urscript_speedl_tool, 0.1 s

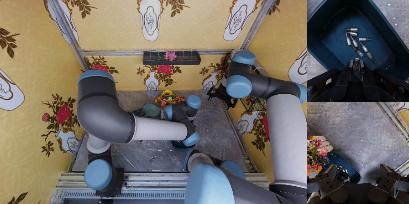R 350 562 446, 1 100 -1, 74 -1 -67, 85. L 198 787 423, 0 100 0, -78 0 62, 10. Camera 880, -1 77 64, 100 2 0

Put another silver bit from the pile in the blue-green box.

speedl(in_tool([0.000, 0.000, 0.000, 0.00, 0.00, 0.00]), a=5) # right
rq_move(0) # right
speedl(in_tool([-0.001, 0.002, 0.011, 0.00, 0.00, 0.00]), a=5) # left
rq_move(254) # left
